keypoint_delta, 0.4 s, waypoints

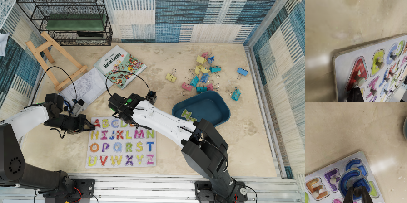R -29 729 228, 22 95 21, 91 -12 -39, 9. L -281 773 205, 64 76 1, 76 -64 5, 0. Camera 791, -1 92 40, 100 1 0

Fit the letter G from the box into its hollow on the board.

R499524499514499498501499504 L498508498489510495488508495
